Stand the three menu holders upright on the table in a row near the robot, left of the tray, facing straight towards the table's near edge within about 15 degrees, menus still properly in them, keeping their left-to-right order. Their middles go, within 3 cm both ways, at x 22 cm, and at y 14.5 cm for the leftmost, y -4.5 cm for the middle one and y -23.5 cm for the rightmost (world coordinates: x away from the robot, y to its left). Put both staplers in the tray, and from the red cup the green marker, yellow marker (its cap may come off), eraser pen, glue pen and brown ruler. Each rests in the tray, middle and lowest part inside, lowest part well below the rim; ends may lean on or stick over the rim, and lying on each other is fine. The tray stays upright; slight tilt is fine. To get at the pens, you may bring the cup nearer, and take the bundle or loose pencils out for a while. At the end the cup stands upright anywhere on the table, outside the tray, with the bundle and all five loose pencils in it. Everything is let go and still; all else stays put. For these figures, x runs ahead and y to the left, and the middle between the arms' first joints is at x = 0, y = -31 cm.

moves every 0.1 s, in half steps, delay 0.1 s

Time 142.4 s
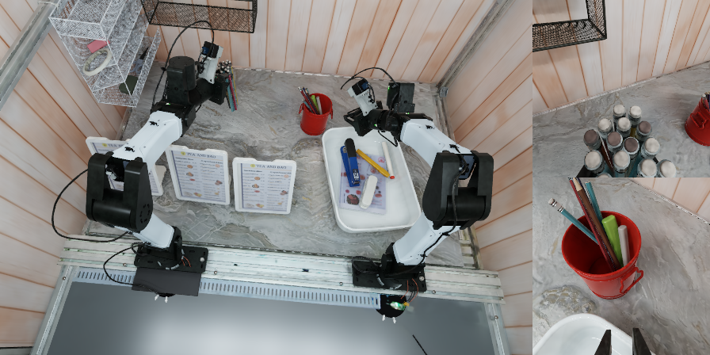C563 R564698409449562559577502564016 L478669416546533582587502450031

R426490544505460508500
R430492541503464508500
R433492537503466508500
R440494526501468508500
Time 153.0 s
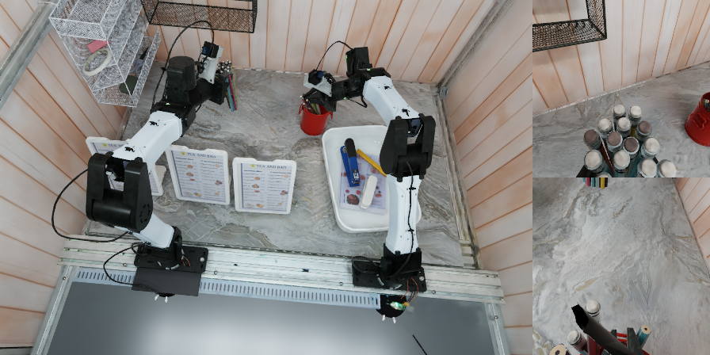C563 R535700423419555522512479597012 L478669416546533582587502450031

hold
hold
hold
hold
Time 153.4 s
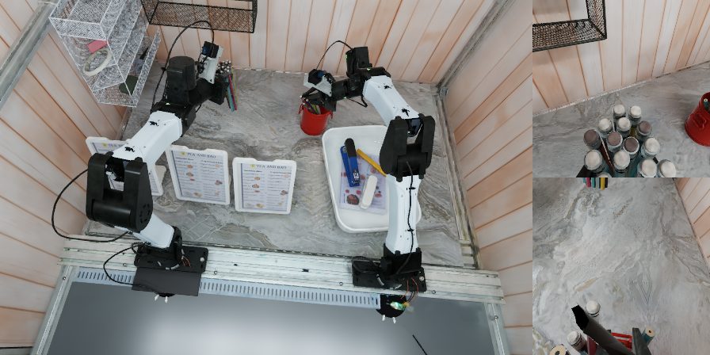C563 R535700423419555521512480597016 L478669416546533582587502450031

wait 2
R502504500
R504508502
R506512501
R508516503
R510516503
R510518503
R510514503
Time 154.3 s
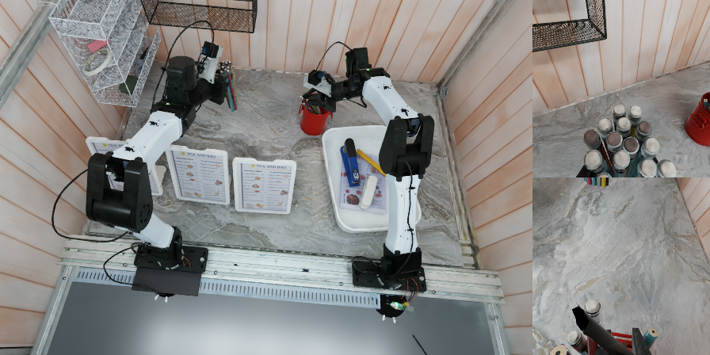C563 R535701423419555521512481597016 L478669416546533582587502450031

R508512501
R508512501
R506512501
R506514501
R506512499
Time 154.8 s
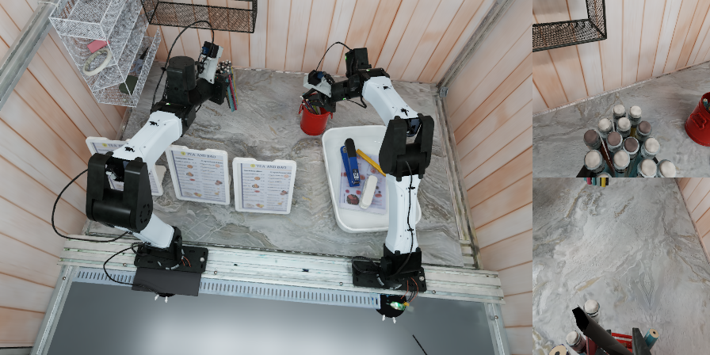C563 R535701423419555521512480597016 L478669416546533582587502450031

R506508499
R504506502
R504506502
R504506500
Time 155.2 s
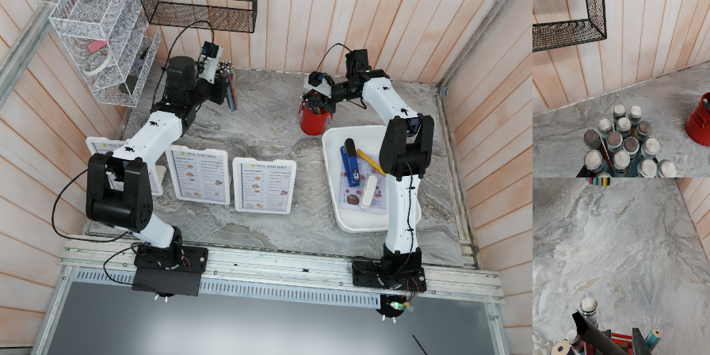C563 R535702423418554520511480597016 L478669416546533582587502450031

R504506500
R504506500
R504506500
R504506500
R504506502
R504506500
R504506500
R504504500
R502504500498502498495
R502502500498502498495
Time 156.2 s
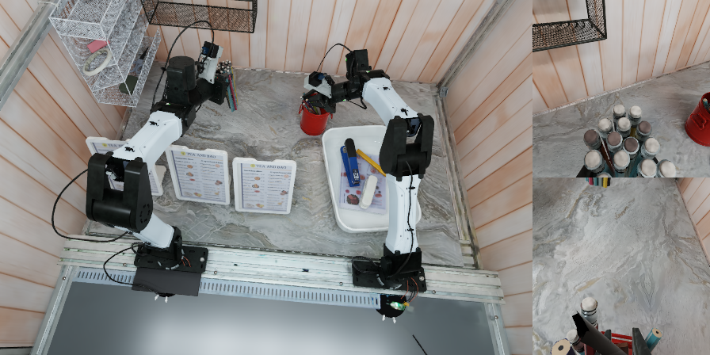C563 R535702423418553520511480597014 L478669416546533582587502450031

R502502500498502498493
R502500500500502498494
R502482500500502498495
R504464498500502498495
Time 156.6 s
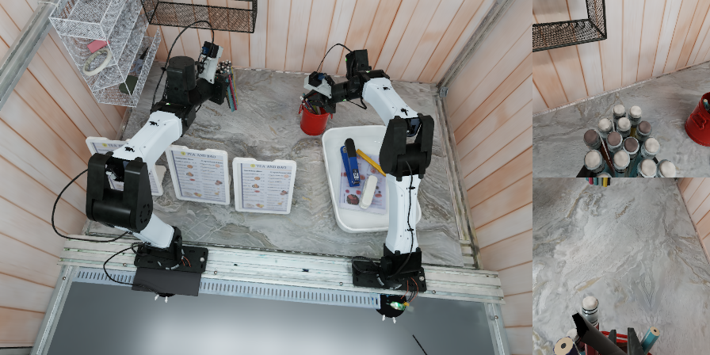C563 R535702423418553520511480597009 L478669416546533582587502450031

R493440495500502498495
R483418494500500500505
R469394489
R459376488507498507500
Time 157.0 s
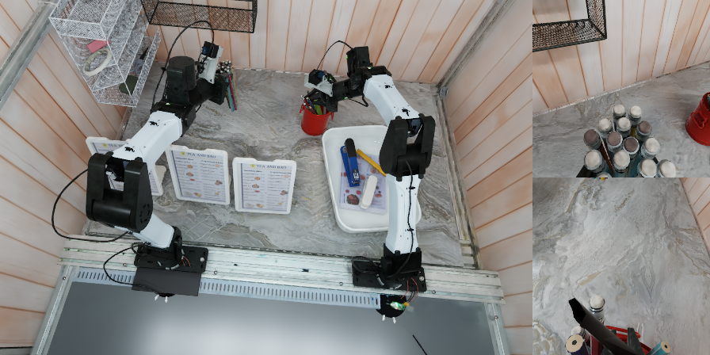C563 R536699423421558521513482597009 L478669416546533582587502450031

R445372478507496509500
R441366470507496511500
R442358468509496513500
R448354467512496515500
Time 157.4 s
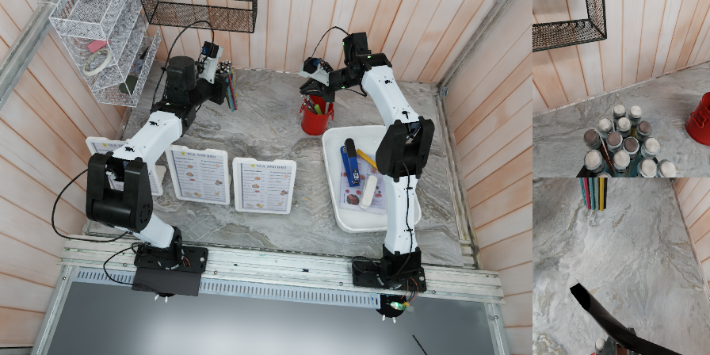C563 R531688422422559522513481597009 L478669416546533582587502450031

R456362466514496515500
R462370468514496515500
R471394471511496513500
R477406476511494513500
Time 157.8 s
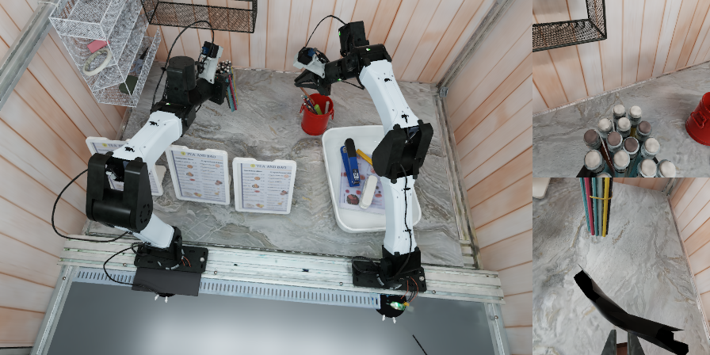C563 R526678420422558523513479597009 L478669416546533582587502450031

R482420480511494513500
R482426482511494513500
R482436484509494513500
R482436484509494513500
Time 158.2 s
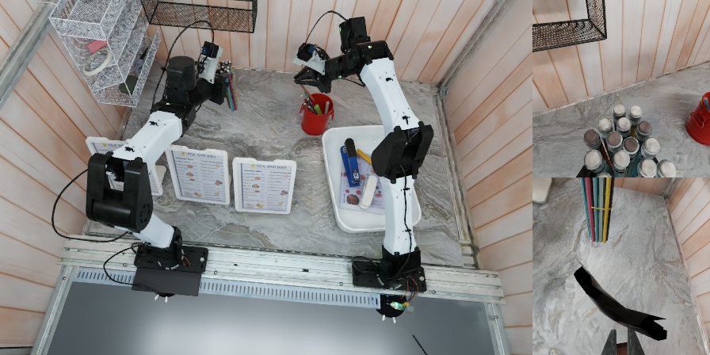C563 R526675419422558524514479597009 L478669416546533582587502450031

R482438484511494511500
R484444486509494511500
R489458489507494509500
R496478496505496506500
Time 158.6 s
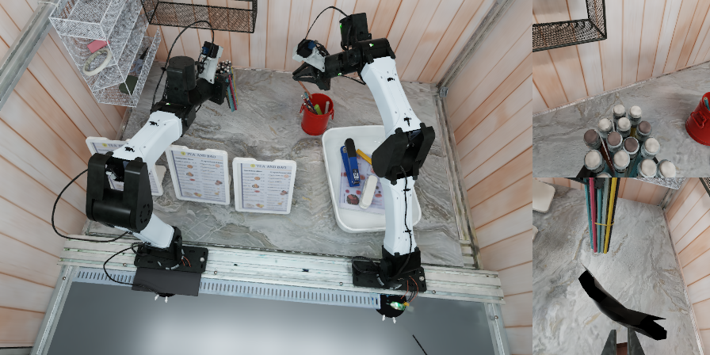C563 R523667417419553524513476596009 L478669416546533582587502450031

hold
R502510504
R502512504
R502512504
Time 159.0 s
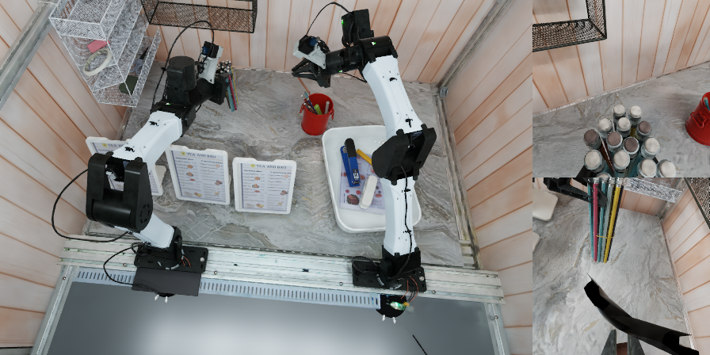C563 R523665417418551524512475596009 L478669416546533582587502450031

R502514504
R502514504
R502514504
R502512504
R502512504
R502512504
R500512504
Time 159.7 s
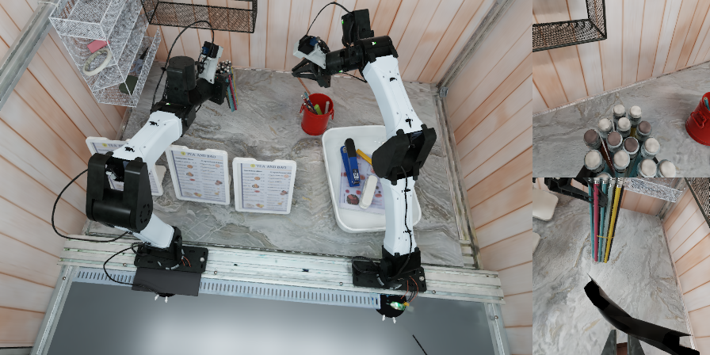C563 R523666417418552524512475596009 L478669416546533582587502450031

R500510504
R500510504
R500510504
R500508504
R500506502
hold
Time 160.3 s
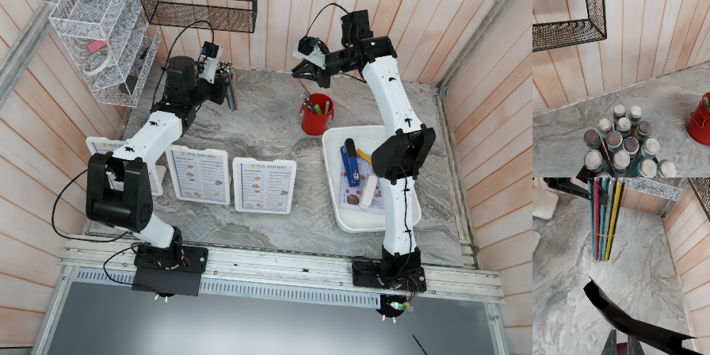C563 R523667417418552523512476596009 L478669416546533582587502450031

hold
hold
R529494509500510498500
R558486516500518498500
R568478519500520498500
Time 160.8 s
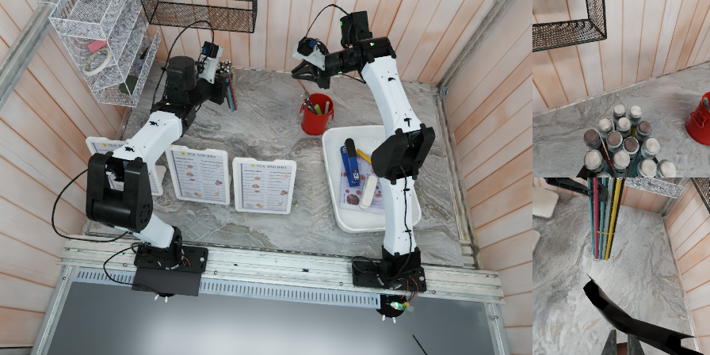C563 R524669417419553523513477597009 L478669416546533582587502450031

R584456517502526500500
R587440507504528500500
R582440499502528500500
R579456488496530496500
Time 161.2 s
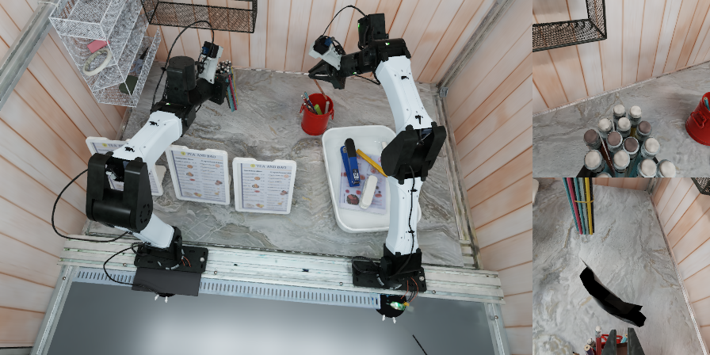C563 R539670421424557532526482595009 L478669416546533582587502450031

R578478480489532493500
R560488476487526493500
R557494470485528493500
R561502464481530492500
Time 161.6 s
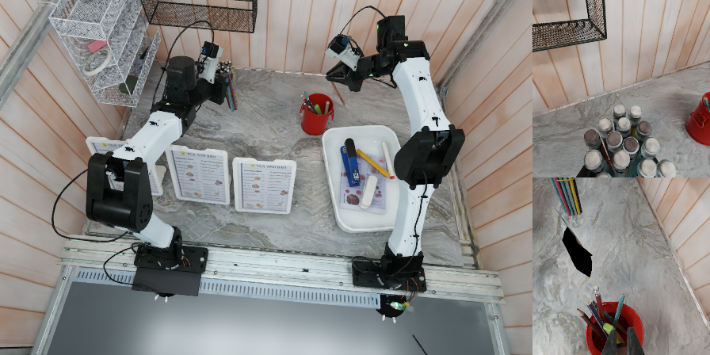C563 R550672419431563537538488592009 L478669416546533582587502450031

R549498465483526494500
R551496465483526492500
R554506458479528490500
R544504457479524492500
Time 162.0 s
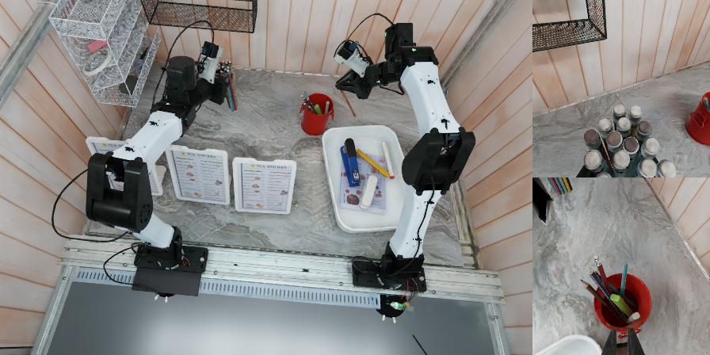C563 R556676415438569537547496588009 L478669416546533582587502450031

R547510453477526492500
R549514451475526491500
R541510453479522492500
R545514451477524490500
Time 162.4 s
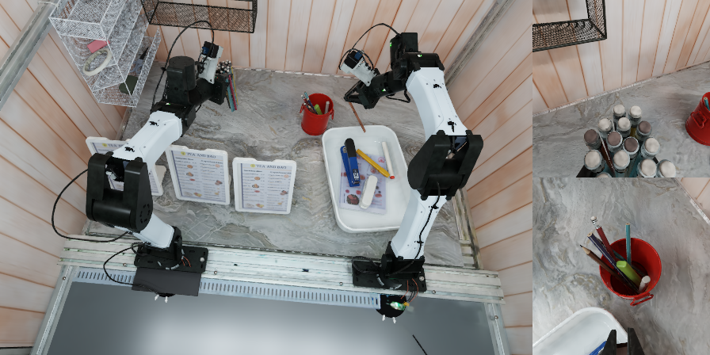C563 R564683408446578532558507581009 L478669416546533582587502450031

R547520445473526491500
R539512450477522492500
R543514447475524491500
R544520443473526489500
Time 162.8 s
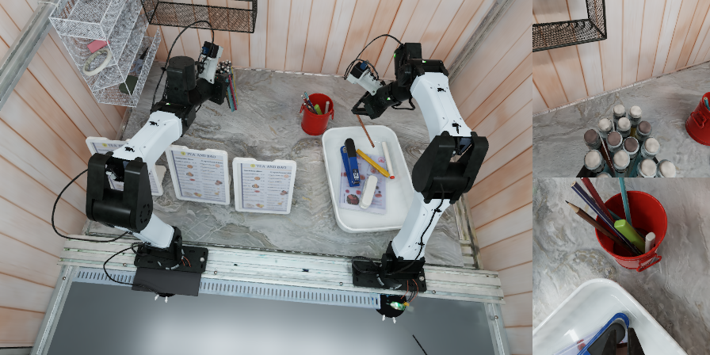C563 R570689402453584526566514573009 L478669416546533582587502450031

R537514448477522490500
R542518443475522489500
R546522443472524487500
R541518448477522488500
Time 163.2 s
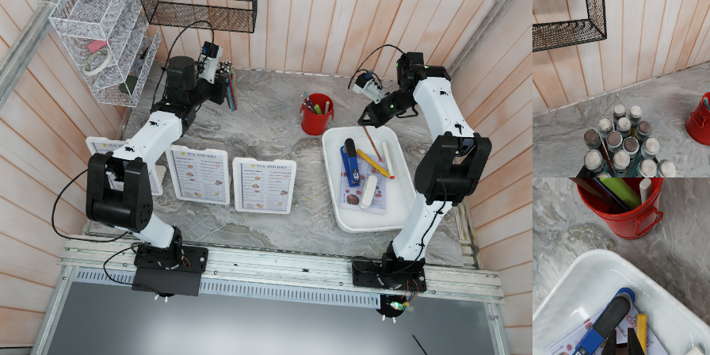C563 R576696396460590518574520564009 L478669416546533582587502450031

R542522443475522489500
R544524439472522487500
R539516446475520489500
R542522443472520487500
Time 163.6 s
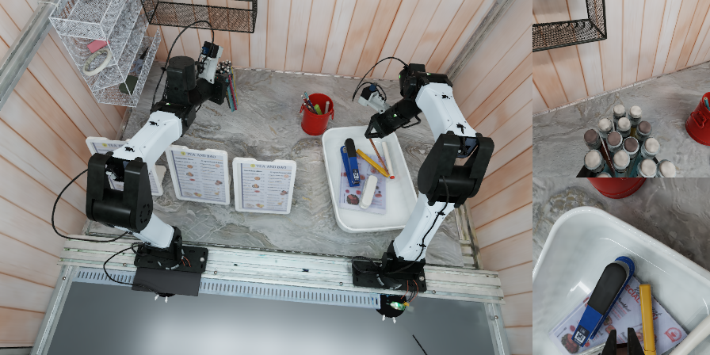C563 R582702389466593509580524554009 L478669416546533582587502450031

R544528439472522487500
R540530440472520487500
R537538446475518489500
R530538457479514488500
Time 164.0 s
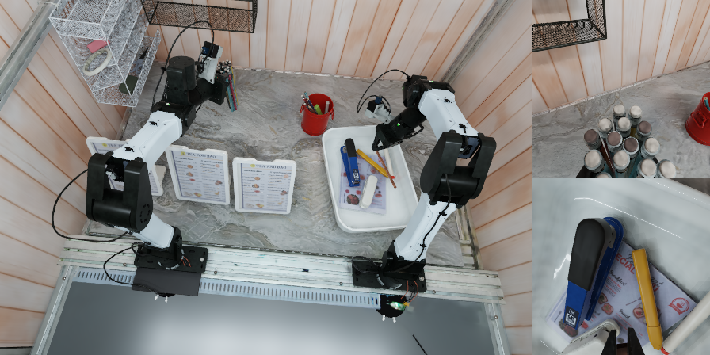C563 R589709382472596498587526542009 L478669416546533582587502450031

R522538463483512492500
R516540476489508493500
R511538487493506495500
R507536491496504496500
